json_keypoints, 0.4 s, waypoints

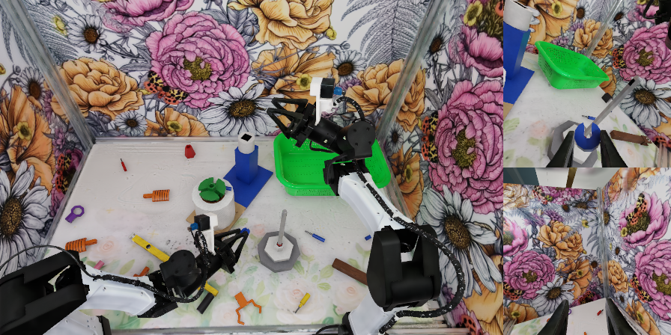R 393 -113 449, 33 89 33, 95 -31 -10, 36. L 230 -30 173, 71 -71 -4, -59 -62 52, 25. Camera -145 -50 876, 65 -1 -76, -2 -100 0
{"right": {"points": [353.8, -219.4, 409.6, 366.3, -104.2, 451.7, 419.4, -121.7, 446.3]}, "left": {"points": [145.1, 54.5, 178.2, 216.6, -44.3, 184.8, 243.0, -16.6, 161.3]}}

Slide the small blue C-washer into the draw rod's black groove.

{"right": {"points": [353.7, -219.3, 409.4, 366.1, -104.2, 451.7, 419.6, -121.8, 446.3]}, "left": {"points": [139.1, 9.8, 118.0, 206.0, -86.1, 89.5, 221.2, -73.1, 88.4]}}
